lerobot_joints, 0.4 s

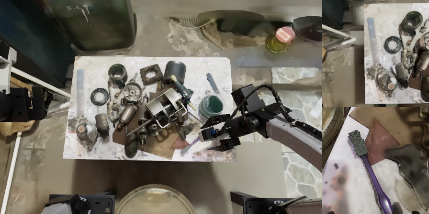R joints 22 101 51 -34 -42 -82, 228 -95 32, -18 65 -73, 96 28 1, 69. L joints 12 77 99 -84 6 11, 276 350 309, 48 -1 -88, -2 -100 1, 93. Camera 125 50 778, 27 1 -96, 1 -100 -1
{"right_j1.pos": 22.1, "right_j2.pos": 100.7, "right_j3.pos": 50.7, "right_j4.pos": -34.1, "right_j5.pos": -42.5, "right_j6.pos": -81.8, "right_grip.pos": 74, "left_j1.pos": 11.8, "left_j2.pos": 77.2, "left_j3.pos": 98.9, "left_j4.pos": -84.1, "left_j5.pos": 6.1, "left_j6.pos": 11.1, "left_grip.pos": 100}

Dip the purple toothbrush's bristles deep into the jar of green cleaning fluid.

{"right_j1.pos": 22.1, "right_j2.pos": 103.0, "right_j3.pos": 49.0, "right_j4.pos": -30.1, "right_j5.pos": -42.5, "right_j6.pos": -81.7, "right_grip.pos": 73, "left_j1.pos": 11.8, "left_j2.pos": 77.2, "left_j3.pos": 98.9, "left_j4.pos": -84.1, "left_j5.pos": 6.1, "left_j6.pos": 11.1, "left_grip.pos": 100}
